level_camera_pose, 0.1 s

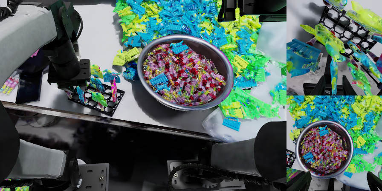R 230 268 366, -2 87 49, 100 0 4, 93. L -173 471 299, -1 100 0, 99 1 15, 30. Camera 585, 3 86 51, 100 -3 0
R557567341498587549600500504093 L457618325499600500599501515030

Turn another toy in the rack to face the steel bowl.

L457620326500600501599500516030
